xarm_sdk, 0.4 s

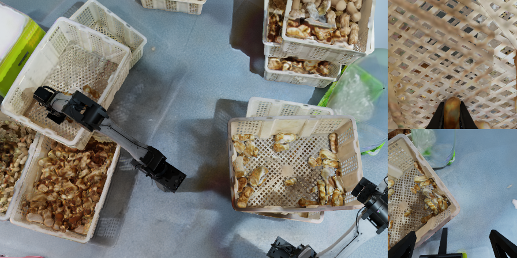R 279 -362 679, 46 -2 -89, -3 -100 1, 94. L -15 816 235, -1 21 -98, 100 3 0, 19. Camera -241 -17 2209, 24 16 -96, 56 -83 0
right.set_servo_cartesian([278.6, -362.0, 679.4, 179.5, -27.4, -1.6])
right.set_gripper_position(848)
left.set_servo_cartesian([-15.3, 816.2, 234.5, -179.8, -12.3, 91.6])
left.set_gripper_position(174)

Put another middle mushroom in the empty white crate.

right.set_servo_cartesian([278.6, -361.8, 679.4, 179.5, -27.4, -1.5])
right.set_gripper_position(850)
left.set_servo_cartesian([-15.4, 820.5, 234.1, -180.6, -12.9, 92.1])
left.set_gripper_position(156)
